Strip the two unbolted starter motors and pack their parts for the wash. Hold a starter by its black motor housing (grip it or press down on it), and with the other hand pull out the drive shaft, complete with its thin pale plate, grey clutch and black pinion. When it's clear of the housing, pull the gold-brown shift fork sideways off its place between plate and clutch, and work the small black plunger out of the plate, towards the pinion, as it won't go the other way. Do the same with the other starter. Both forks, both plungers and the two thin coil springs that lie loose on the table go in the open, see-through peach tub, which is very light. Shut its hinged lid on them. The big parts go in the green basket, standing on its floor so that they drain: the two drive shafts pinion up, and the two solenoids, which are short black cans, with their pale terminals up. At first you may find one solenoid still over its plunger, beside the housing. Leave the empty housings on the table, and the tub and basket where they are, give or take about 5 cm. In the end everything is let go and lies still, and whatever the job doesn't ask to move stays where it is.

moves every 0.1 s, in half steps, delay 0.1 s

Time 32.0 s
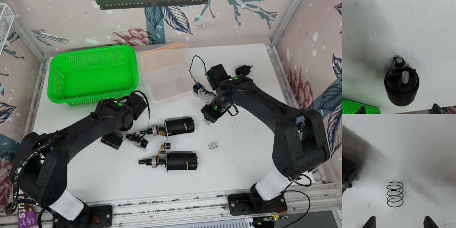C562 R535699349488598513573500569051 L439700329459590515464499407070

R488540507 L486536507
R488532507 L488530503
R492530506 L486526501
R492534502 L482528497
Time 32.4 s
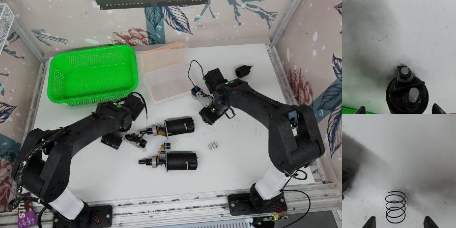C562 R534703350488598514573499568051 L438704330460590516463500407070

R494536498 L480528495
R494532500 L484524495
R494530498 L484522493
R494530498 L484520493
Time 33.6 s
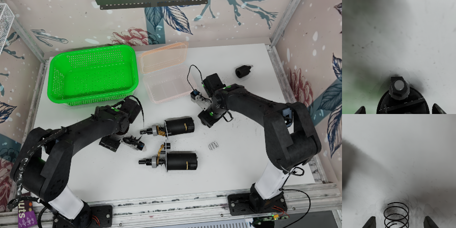C562 R534709350488598513573500568051 L435708329460590515463500407070

R498506498
hold
hold
hold
R500500500500500500460 L500500500500500500460
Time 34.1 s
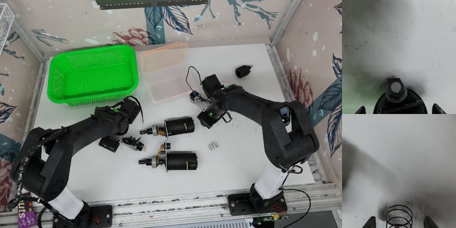C562 R534710349489599513573500569051 L434709329460590515463500407070

R500500500500500500460 L500500500500500500460
R500500500500500500468 L500500500500500500460
R500500500500500500475 L500500502500500500460
R500500500500500500475 L500500502500500500460
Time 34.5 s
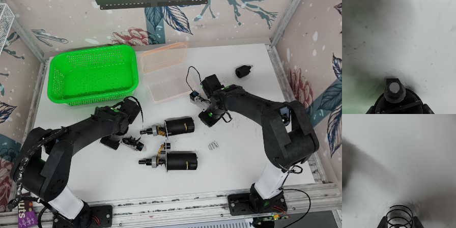C562 R534710349489599513573500569025 L434709329460590515463499407050

R500500500500500500476 L500500500500500500460
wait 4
R504478494 L496474494
R507456486 L493448486
R504430492500494500490 L495414490500498496490
R498406502504490500490 L500380500502498494490
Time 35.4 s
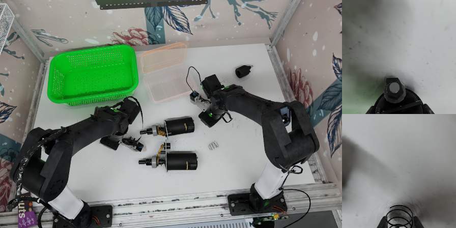C562 R534708347490599510573501569026 L434707327460591512464496407050

R491408517510482501490 L509366525507494484490
R489428517512474499490 L512370539509492479490
R492452508510472497490 L508394531505492478490
R492464502510468495490 L506404528501492476490
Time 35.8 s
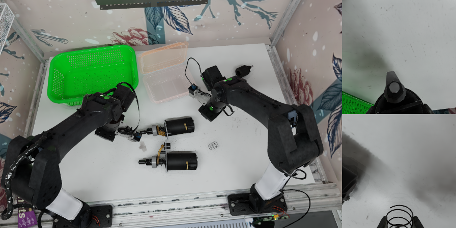C562 R532699351489598514567497574026 L435691333467593514468503405050

R492468506512466495490 L508404531500490470490
R489466509516466495490 L510406539502490468490
R487464517518464495490 L511410545502490466490
R483460523520462497490 L516414541502490466490
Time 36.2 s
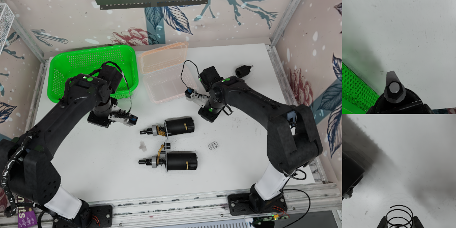C562 R532699350490599514557494582026 L434680339478597513475507404050

R480458527522464497490 L518418539500492466490
R474452539522462497490 L521418547502490462490
R469448546524460497490 L523420553502490458490
R471450546522462499490 L523432549504490460490
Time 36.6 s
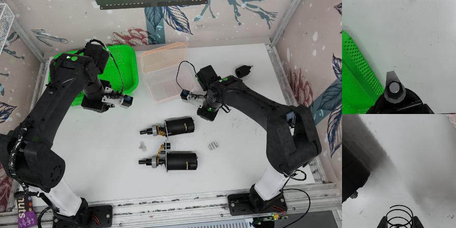C562 R528695354489597520540486591026 L434669350493599512484511402050

R469456548518458495490 L525446556505490456490
R465462554516454493490 L528456562505488450490
R471470542512464493490 L529464548504492458490
R470468540514460493490 L531470554509490456490
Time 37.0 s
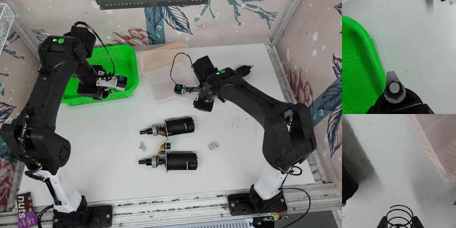C562 R523690362486595527522477595026 L434666360508599512494512401050

R469466542515456491490 L533470558511488451490
R458468562517452491490 L536468570511484443490
R452474571517450489490 L535468580514482439490
R465486550513460491490 L534464562513486451490
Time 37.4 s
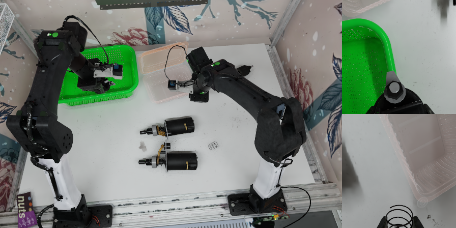C562 R518687370484594531505470595026 L434668366522597511503511401050

R465498548511462491490 L539460558515488451490
R465506552511462491490 L540452561517488449490
R458504560512464493490 L542448561519488449490
R456508562512464495490 L542452571519488447490
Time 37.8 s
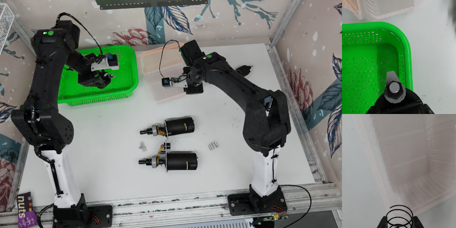C562 R512688379483593533488465593026 L434671374535592514513510401050

R454508563512462495490 L536456574517486445490
R456504562512464497490 L536452572519488447490
R459512554510468497490 L535458578519486443490
R463520546506470496490 L539460584520486439490
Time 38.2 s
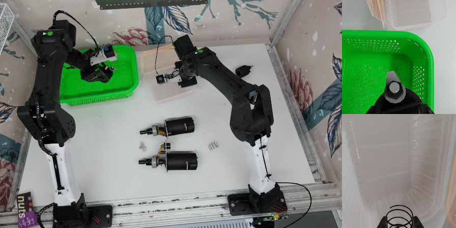C562 R505692391480591537471459586026 L434674384549585519526507404050

R472526534504476498490 L540460597524484433490
R478532525502482498490 L538462602526484429490
R487530509500488500490 L536462600526484427490
R489522511502492502490 L534462598526484427490
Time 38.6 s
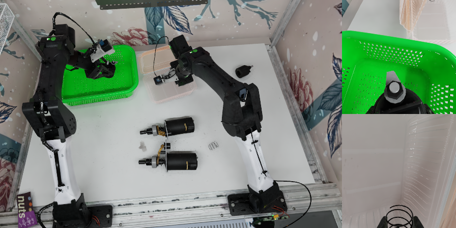C562 R502699395480592535463460584026 L435681396563572528540501408050

R489512511504494504490 L533476590526488433490
R492510508504494504490 L533484580528494442490
R494512504502494504490 L533464560531500454490
R496514502500494504490 L529466550532506464490
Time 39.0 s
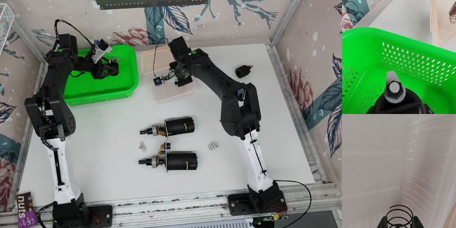C562 R502700397480591537463458583026 L436691405571561536550493414050

R494508504500496504490 L528470542532510470490
R494506504 L526462538534512474490
R496508502 L524478531529512478490
R496508502 L522482527527514480490
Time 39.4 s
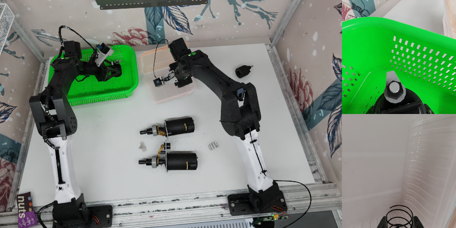C562 R501700397479590537462458582026 L436700409573556539552492415050

R496510500 L522476527527514480490
R498510500 L523468525527514480490
R498510500 L523460525527512482490
R498510498 L523468521523512483490
